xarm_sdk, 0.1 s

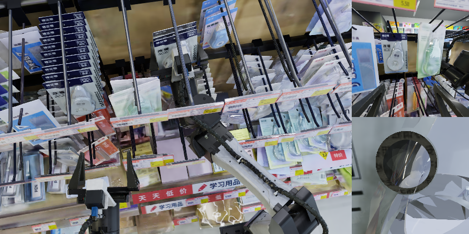R 441 -62 445, 96 4 28, 4 -100 2, 92. L 206 126 436, 96 -17 24, -17 -98 -1, 92. Camera 1 21 1140, 35 -7 -93, -20 -98 0
right.set_servo_cartesian([440.6, -61.9, 445.3, 5.0, -73.8, 177.3])
right.set_gripper_position(841)
left.set_servo_cartesian([205.9, 126.2, 435.6, -2.6, -76.2, 172.4])
left.set_gripper_position(843)

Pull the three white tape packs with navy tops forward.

right.set_servo_cartesian([441.8, -62.6, 448.9, 3.3, -73.4, 177.7])
right.set_gripper_position(850)
left.set_servo_cartesian([205.9, 126.2, 435.6, -2.7, -76.2, 172.5])
left.set_gripper_position(850)
